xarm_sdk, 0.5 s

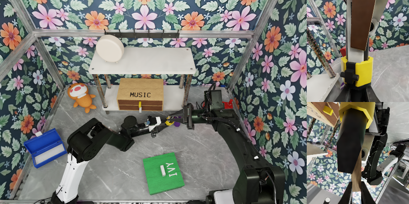R 300 -127 272, 18 93 -33, -89 2 -45, 14. L 352 -119 149, 21 -97 8, -92 -23 -32, 21. Camera -130 -44 883, 64 -1 -76, 0 -100 1
right.set_servo_cartesian([299.9, -126.5, 272.1, -126.3, 56.4, -42.4])
right.set_gripper_position(128)
left.set_servo_cartesian([352.1, -118.7, 149.0, -76.0, -71.0, 179.1])
left.set_gripper_position(189)

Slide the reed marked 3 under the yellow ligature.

right.set_servo_cartesian([311.2, -146.1, 268.5, -128.2, 55.5, -46.4])
right.set_gripper_position(87)
left.set_servo_cartesian([354.3, -117.5, 148.9, -75.8, -70.7, 179.7])
left.set_gripper_position(91)
